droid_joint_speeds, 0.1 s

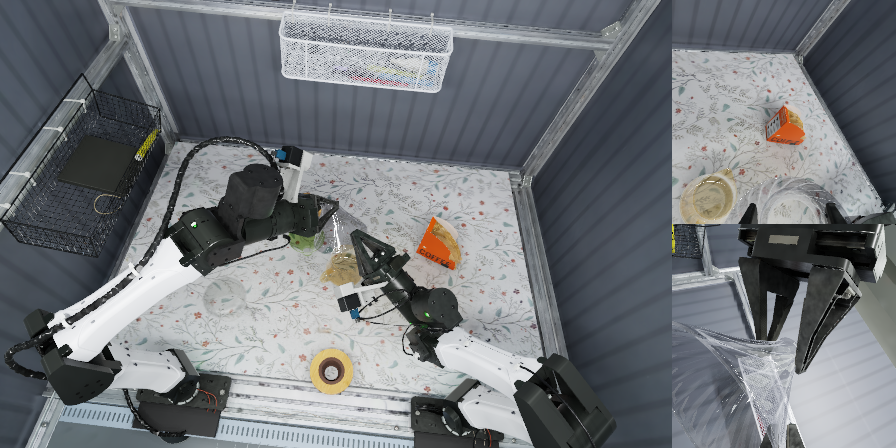R joints 43 70 22 72 -8 -81, 247 -45 332, 57 71 41, -16 -39 91, 4. L joints -44 76 84 -34 2 -34, 289 19 370, 62 -66 -43, -43 -74 52, 34. Camera -124 -23 956, 54 3 -84, 10 -100 3

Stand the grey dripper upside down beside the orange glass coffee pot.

[-0.02, -0.03, 0.01, -0.08, -0.02, -0.01, 1.00, 0.00, 0.02, 0.04, -0.05, -0.01, -0.01, 1.00]
